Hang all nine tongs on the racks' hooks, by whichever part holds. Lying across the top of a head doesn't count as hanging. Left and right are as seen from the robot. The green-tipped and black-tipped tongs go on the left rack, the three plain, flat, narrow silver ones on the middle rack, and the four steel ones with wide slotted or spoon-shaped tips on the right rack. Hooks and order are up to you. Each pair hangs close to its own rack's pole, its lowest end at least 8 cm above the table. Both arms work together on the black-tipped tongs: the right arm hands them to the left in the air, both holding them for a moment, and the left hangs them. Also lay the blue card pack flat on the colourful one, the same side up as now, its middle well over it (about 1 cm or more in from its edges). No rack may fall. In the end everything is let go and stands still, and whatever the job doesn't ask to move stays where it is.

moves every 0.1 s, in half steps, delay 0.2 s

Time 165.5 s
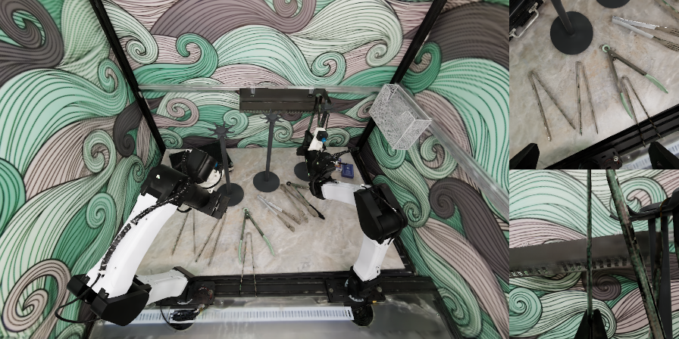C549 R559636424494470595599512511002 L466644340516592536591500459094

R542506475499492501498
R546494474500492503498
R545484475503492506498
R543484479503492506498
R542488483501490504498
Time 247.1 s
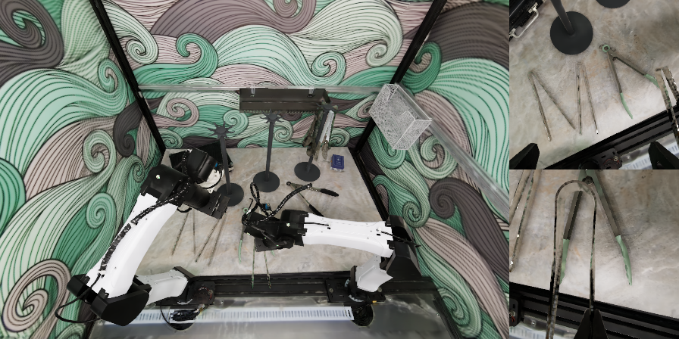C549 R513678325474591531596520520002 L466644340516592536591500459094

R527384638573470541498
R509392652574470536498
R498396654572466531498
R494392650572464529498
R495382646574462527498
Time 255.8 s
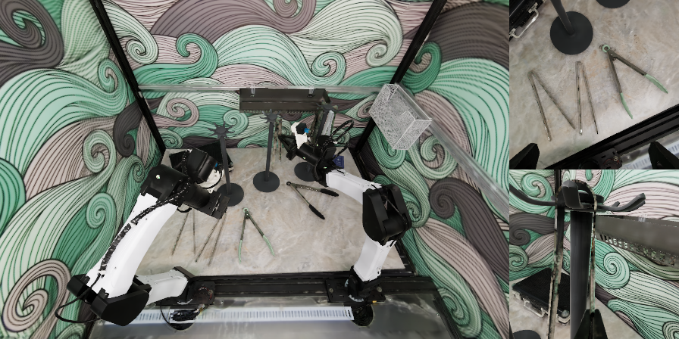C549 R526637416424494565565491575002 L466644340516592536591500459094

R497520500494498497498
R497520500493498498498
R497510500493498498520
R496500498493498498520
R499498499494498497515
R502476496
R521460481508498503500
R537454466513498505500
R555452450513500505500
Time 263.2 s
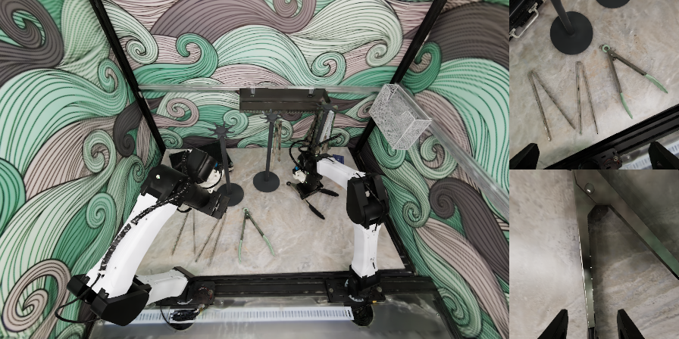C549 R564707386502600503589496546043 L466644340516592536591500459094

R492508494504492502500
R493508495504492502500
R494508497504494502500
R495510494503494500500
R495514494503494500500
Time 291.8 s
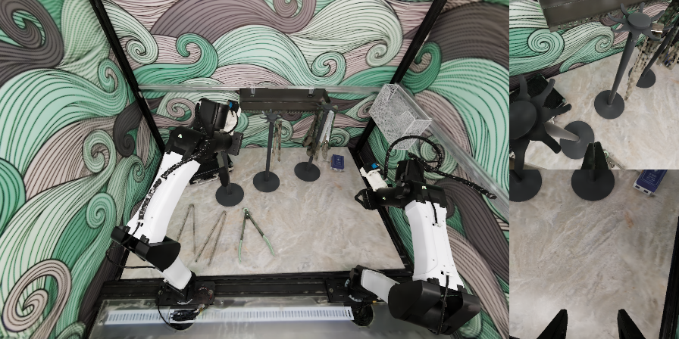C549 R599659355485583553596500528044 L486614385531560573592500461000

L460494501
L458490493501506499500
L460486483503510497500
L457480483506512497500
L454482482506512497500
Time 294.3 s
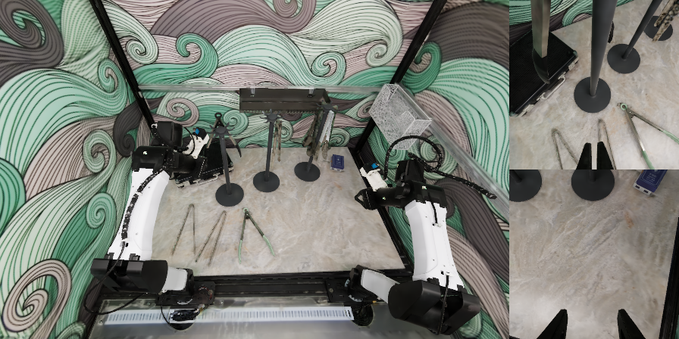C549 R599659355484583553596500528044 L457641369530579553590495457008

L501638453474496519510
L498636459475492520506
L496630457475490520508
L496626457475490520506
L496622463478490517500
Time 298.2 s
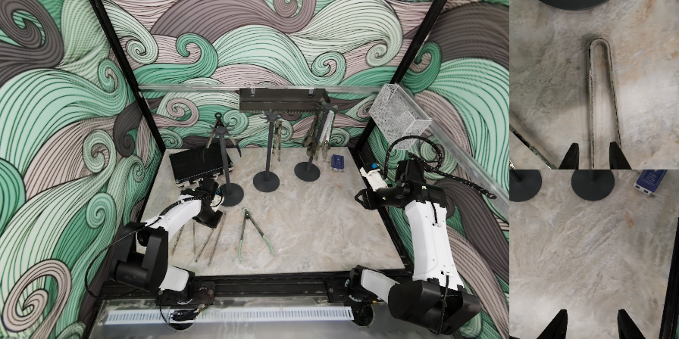C549 R599659355484583553596500528044 L458702350506599514593499463026

L494510505
L494510505
L497512506
L498512507
L500512508
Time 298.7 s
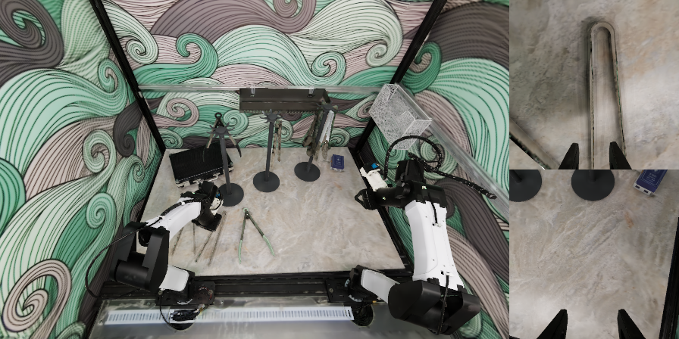C549 R599659355484583553596500528044 L457705349506599513593499463026

L500514508
L500514508
L500512508
L500512508
L501514510
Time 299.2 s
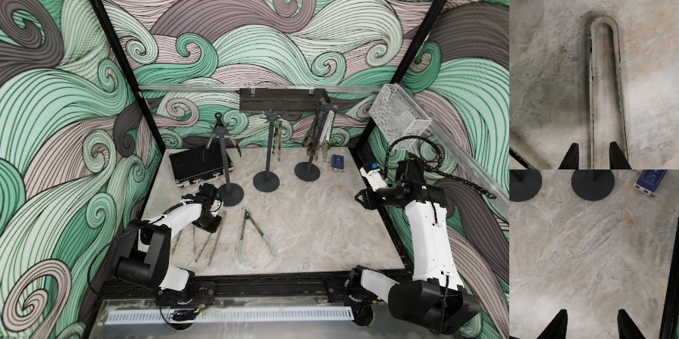C549 R599659355484583553596500528044 L456708349506599512593499463026

L500514508
L500514508
L500514508
L501512510
L500512508
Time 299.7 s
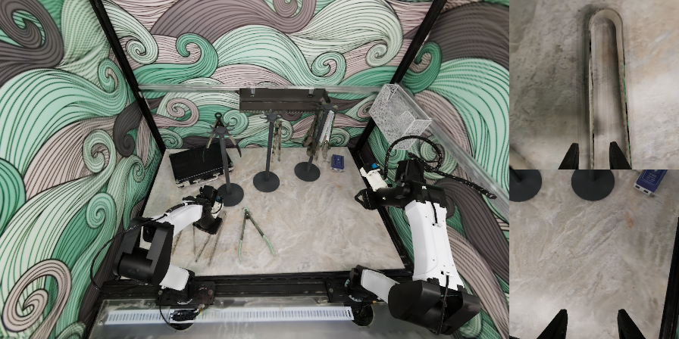C549 R599659355484583553596500528044 L457711349506599513593499463026

L501512510
L500512508
L500514508
L500514508
L500514508
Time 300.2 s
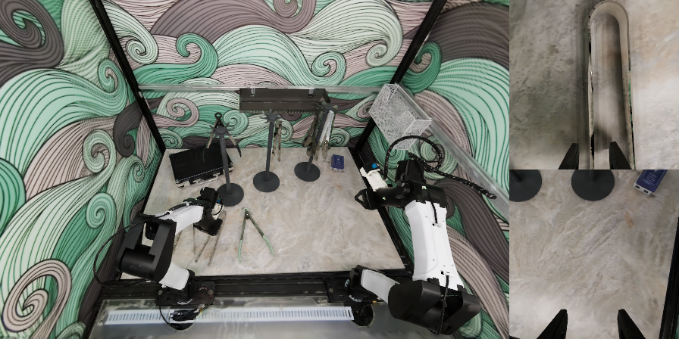C549 R599659355484583553596500528044 L456714349506599513593499463026

L500500500500500500500
hold
L500498500
L500496500
L499494499
L499492499
L499492499
L499490499501502499474
L499488499501502499474
L500488500501504499491
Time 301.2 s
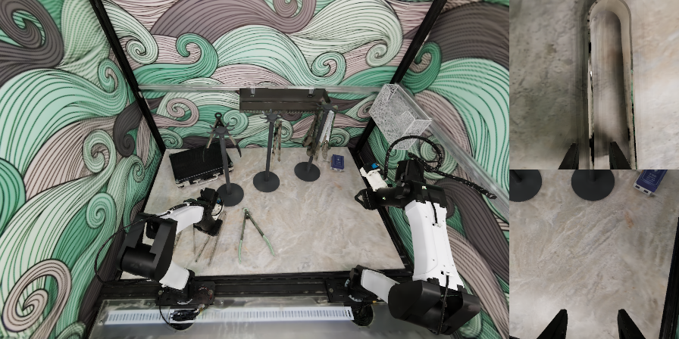C549 R599659355484583553596500528044 L456715349505599513593500463009

L500488500
L501466501
L503444500504504499500
L507402507509502498498
L512368519516502496498
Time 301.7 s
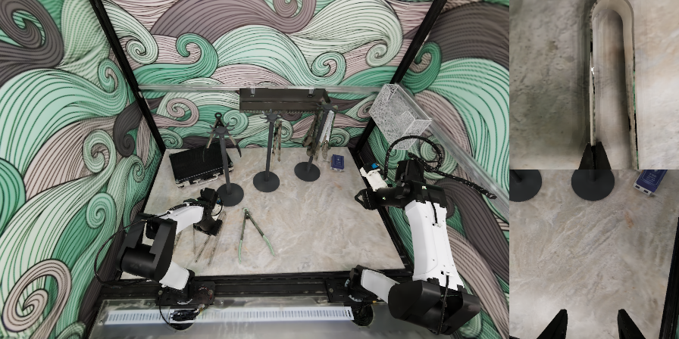C549 R599659355484583553596500528044 L456714347505599511593500463003

L523344531526498493498
L531340528531496493498
L542348534544492492498
L550354546554490491498
L561360563566484489498
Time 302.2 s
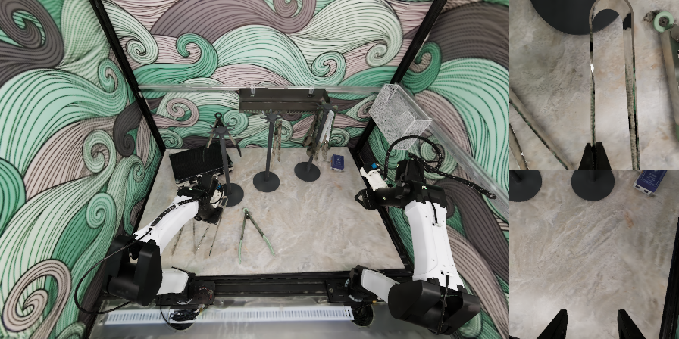C549 R599659355484583553596500528044 L461688354509595529593502463003

L566358581574480486498
L577354598581476482498
L580346611589472478498
L583336617593470477499
L581330618593468477499
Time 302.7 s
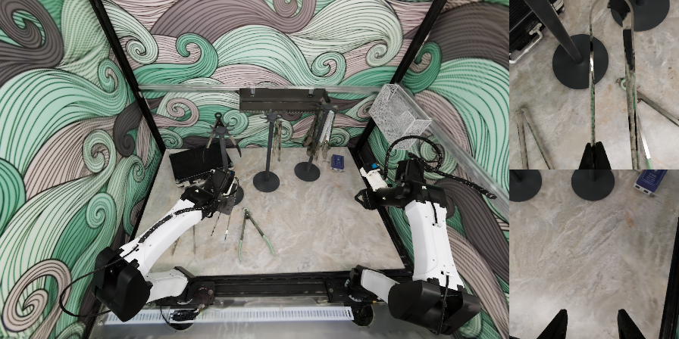C549 R599659355484583553596500528044 L476669363510579561594512469003

L576320612590464477499
L571306606589462475499
L562294597587462474499
L553292587586460475499
L537310585577464478499
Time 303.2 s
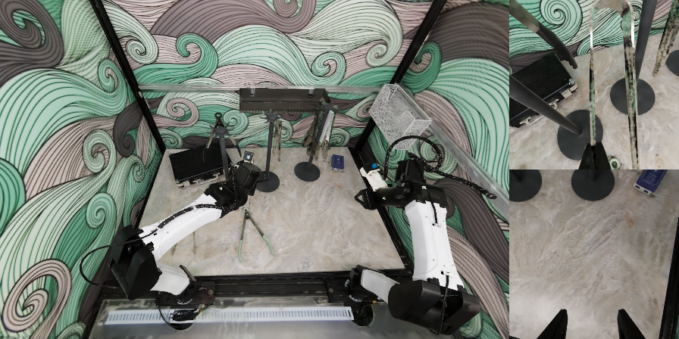C549 R599659355484583553596500528044 L494649382503544590598516488003

L528328583570466479499
L511368580555474483499
L500398574543480485499
L488426560532488487499
L484440553525492488499
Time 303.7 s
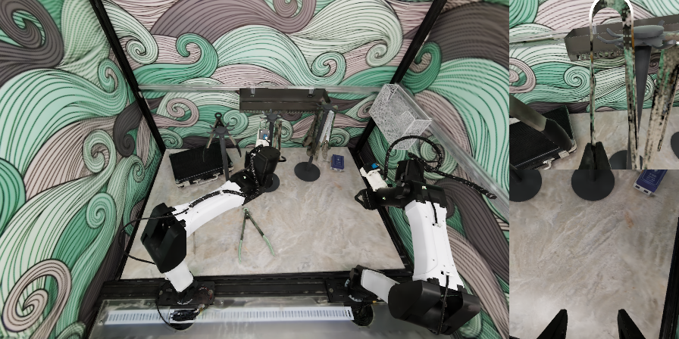C549 R599659355484583553596500528044 L504631398491513599599512507003

L502444531520496490499
L519446518517498489499
L531448501516500491499
L533450491515500489499
L539450486513500491498
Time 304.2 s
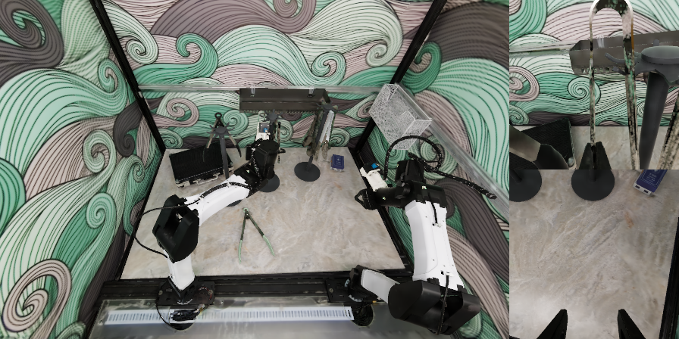C549 R599659355484583553596500528044 L504630405487509599599511512003

L540450490513498491499
L536452497513496491499
L533460500510498491499
L526462498509498492499
L520462495509498492499
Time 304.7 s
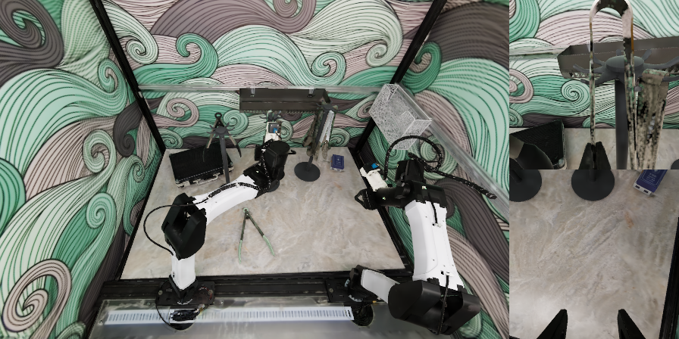C549 R599659355484583553596500528044 L512628404488507599599509512003

L514464474509498492499
L509466454507500493499
L507468434507500493499
L501464421507500490499
L493450430513494488499
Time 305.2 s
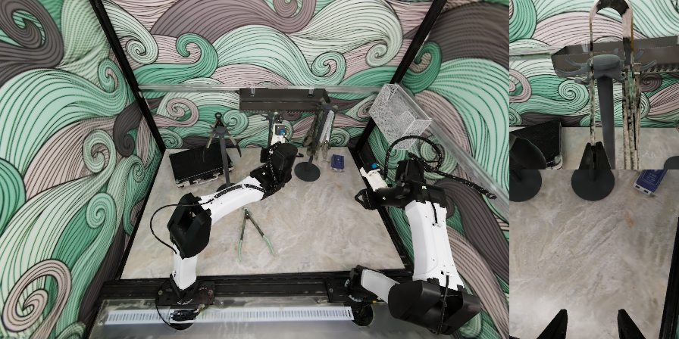C549 R599659355484583553596500528044 L518631399488507599599512511003

L487440444518490487499
L489446470522486488499
L493456487523484492499
L496462501524484494499
L504478513521484497499
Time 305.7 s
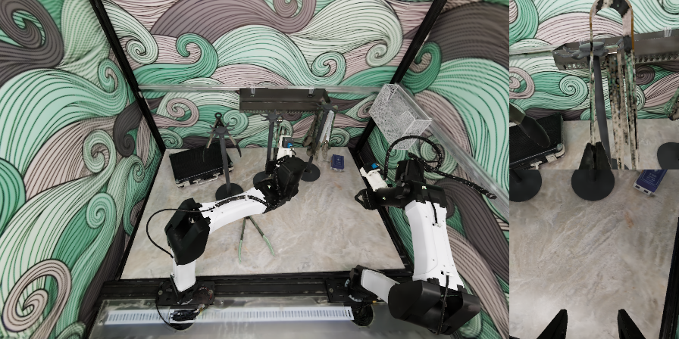C549 R599659355484583553596500528044 L520629389486503599598512514003

L502496520516488499499
L498498521513492499499
L492482512512496495499
L490474507512498492499
L490474504509498492499
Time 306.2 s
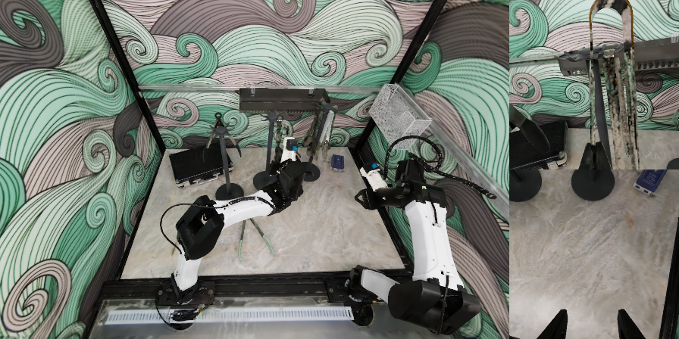C549 R599659355484583553596500528044 L522632392481495598597514520003

L493480504507498493499
L493482504506498495499
L493484504504500496499
L496484504504500496499
L496484504504500496499
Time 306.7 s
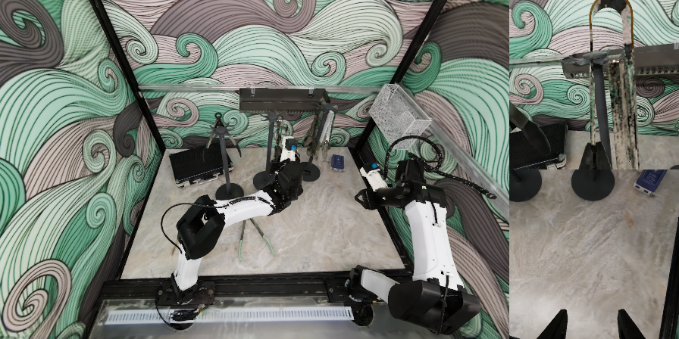C549 R599659355484583553596500528044 L521630392479494598597511521003

L496484504504500496499
L496484504504500496499
L496484504504500496499
L496486504
L497486503
L499488501
L500490500
L501490499
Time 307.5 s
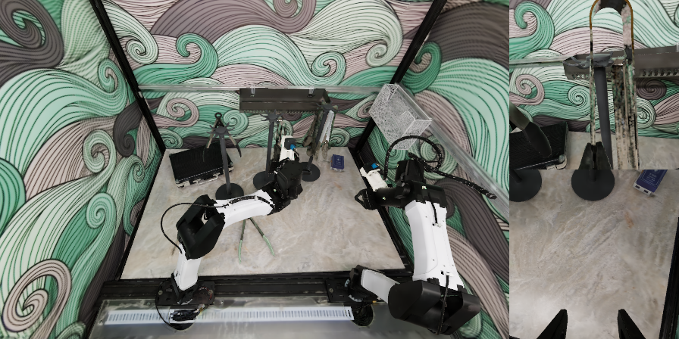C549 R599659355484583553596500528044 L520630392479493597597510522003

L501490501
L501490501
L503490500
L501490499
L501490499
L501490501
L503490500
L503490500
L501490499
L504490507501500499499
L506492516501496499499
L509490524
L509492527503494500499
L507490526503494500499
L506490524501492499499
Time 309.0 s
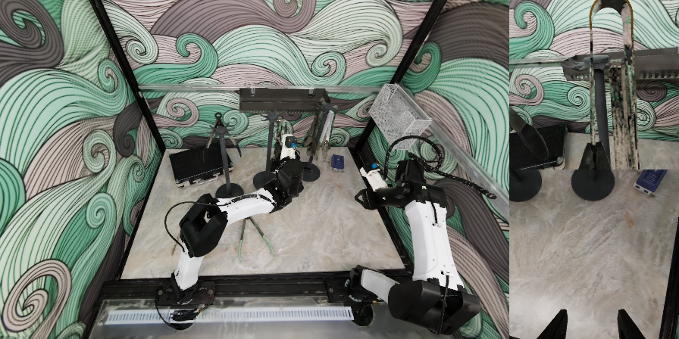C549 R599659355484583553596500528044 L521630395477493597597510524003

L502486526503494497499
L496486525
L489490529
L489492532
L490494534
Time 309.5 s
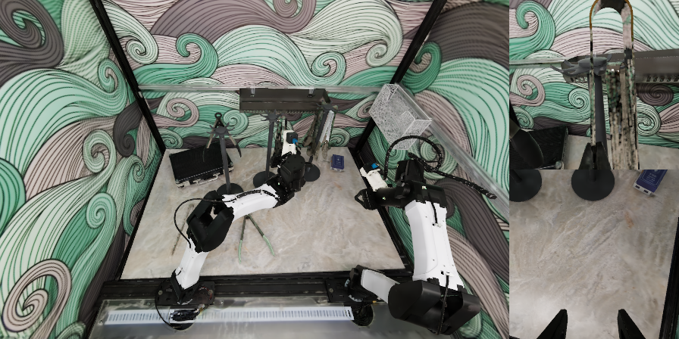C549 R599659355484583553596500528044 L521630401473492596596509528003

L494496535
L499510531
L502524526501506499499
L508534517501506499499
L511538509501508499499
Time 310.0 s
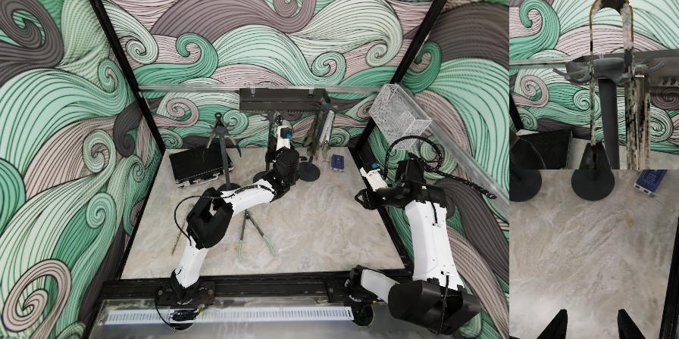C549 R599659355484583553596500528044 L517631406470492595595510530003

L510538505501506499499
L508530503502506496499
L508520503502506496499
L508518503503506494499
L508520503503506497499
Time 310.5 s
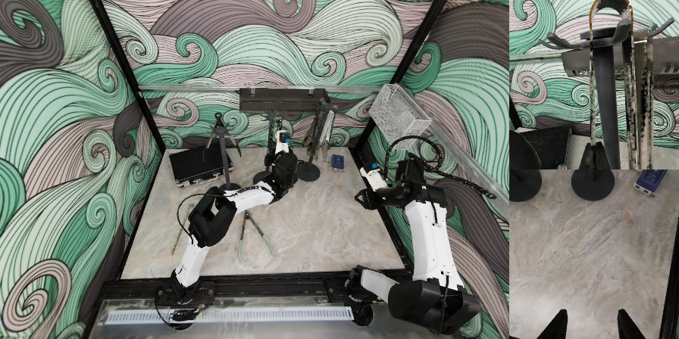C549 R599659355484583553596500528044 L517637407471493595595511530003

L508522503503506497499
L507524505
L507516505
L507510505
L507506502
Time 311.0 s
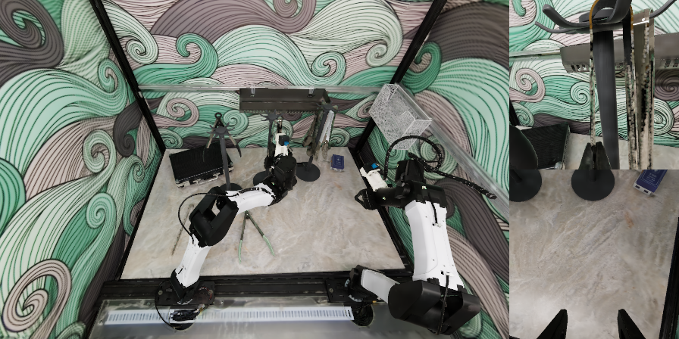C549 R599659355484583553596500528044 L517640407472493596595511529003

L507506502
L507506502
L508506503
L508506503
L507506502
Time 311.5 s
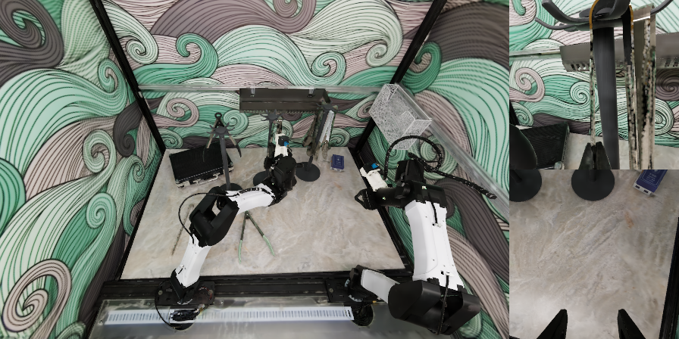C549 R599659355484583553596500528044 L517640407472492596595510529003

L507506502
L508506503
L508506503
L507506502
L507506502
L507504502
L508506503
L508506503
L508506503
L508506503
L508506503
L506506503
L504504502
L503504500
L503504500
L503504500
hold
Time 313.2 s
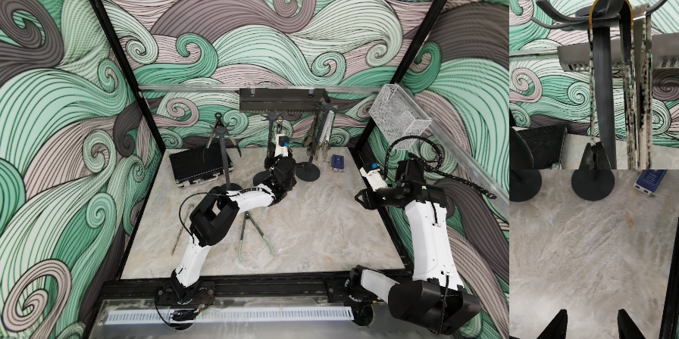C549 R599659355484583553596500528044 L517640408473492596596509528003

L503500500500500500521
L500498500500500500521
L500498500500500500515
hold
L512500481
L521500461
L528502445
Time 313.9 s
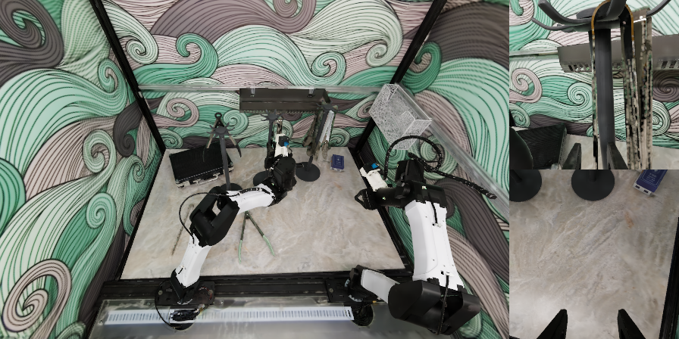C549 R599659355484583553596500528044 L517640407473492596596509528022

L530502432
L506506435493498501500
L475508444489498500500
L430520453480502499500
L400518456476506495500
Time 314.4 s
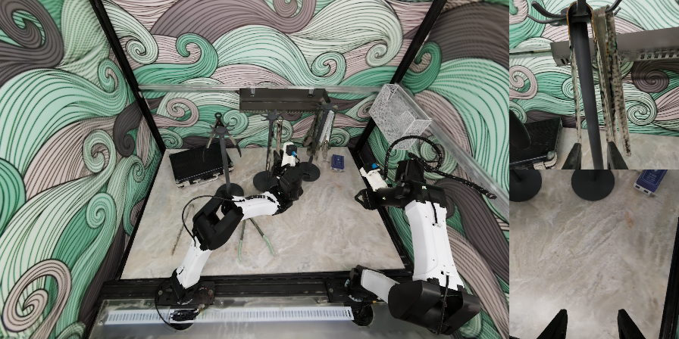C549 R599659355484583553596500528044 L524646397478494597597513522022

L374530461469510490500
L367548467464514490500
L368570466456518494500
L374586464452520495500
L380590458445520496500
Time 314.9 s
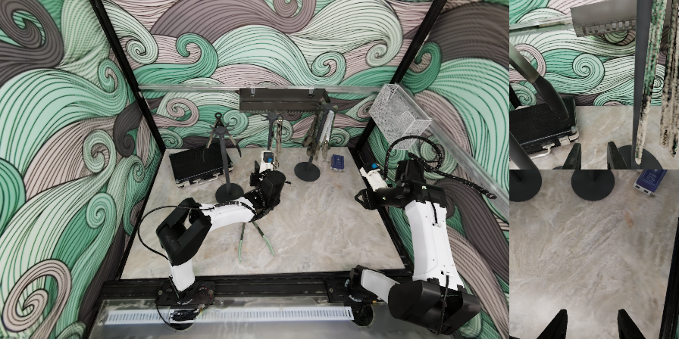C549 R599659355484583553596500528044 L499653391482513598598514516022

L383590453441518495500
L385588446436516496500
L385594437432516497500
L384596427427516497500
L384598421422516498500
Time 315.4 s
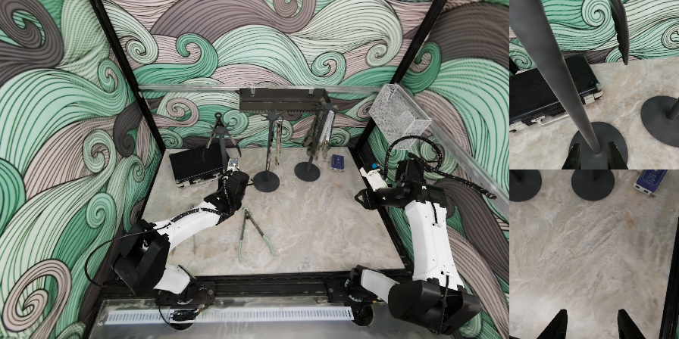C549 R599659355484583553596500528044 L472668385490546588599513505022

L386594412418516497500
L389588406415520496500
L394574402414522495505
L398554406417524492505
L412556413423526490500
